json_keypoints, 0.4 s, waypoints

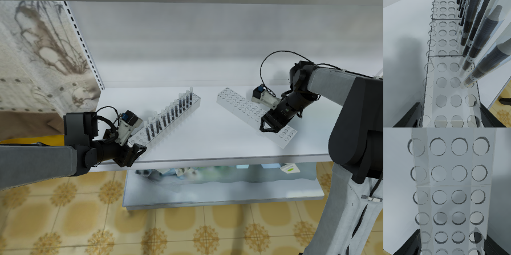R 459 -303 27, 19 19 -96, 67 -74 -1, 65. L 390 145 38, 55 -51 -66, -68 -73 -1, 65. Camera 54 1 572, 59 -5 -80, -6 -100 2
{"right": {"points": [436.4, -325.6, 142.6, 430.7, -271.5, 27.6, 487.9, -334.2, 26.6]}, "left": {"points": [323.9, 206.2, 117.6, 361.2, 114.2, 37.8, 419.2, 176.4, 38.6]}}

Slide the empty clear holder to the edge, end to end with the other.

{"right": {"points": [416.3, -364.5, 143.8, 396.3, -317.9, 27.8, 466.9, -357.0, 28.0]}, "left": {"points": [349.8, 238.0, 116.8, 351.8, 137.5, 39.6, 425.9, 170.7, 41.1]}}
